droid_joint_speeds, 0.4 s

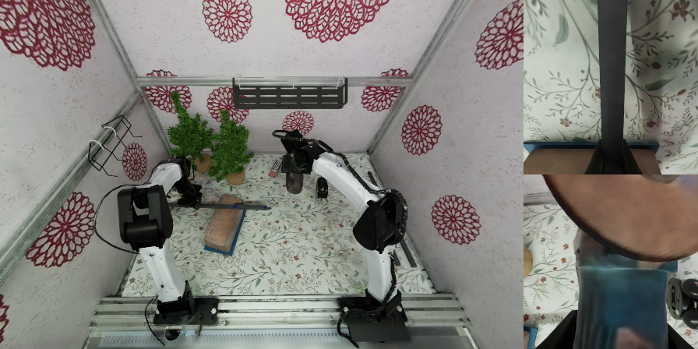R joints 30 123 120 -59 17 32, 477 -79 194, 56 -2 -83, -8 -100 -3, 67. L joints 8 118 89 -65 7 -70, 371 337 62, -4 -12 -99, 97 -23 -1, 14. Camera -56 59 795, 63 0 -77, -1 -100 0

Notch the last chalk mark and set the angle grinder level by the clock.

[-0.01, 0.12, -0.28, 0.30, 0.17, -0.14, 0.72, 0.00, 0.00, 0.00, 0.00, 0.00, 0.00, 1.00]
